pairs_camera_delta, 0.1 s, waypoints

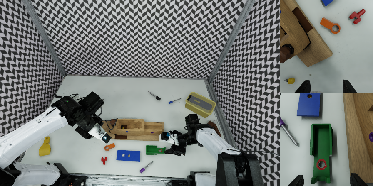R 134 274 760, -69 44 58, 3 -77 63, 63. L -210 181 696, 8 53 84, -58 71 -40, 45. Camera 817, 1 -65 -76

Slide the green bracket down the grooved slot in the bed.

R: position x=-5 y=+3 z=-5 rotation rx=-1.2 ry=-1.6 rz=+1.2 grip=+1 | L: position x=+12 y=-15 z=+2 rotation rx=+3.4 ry=+2.8 rz=-3.4 grip=-1
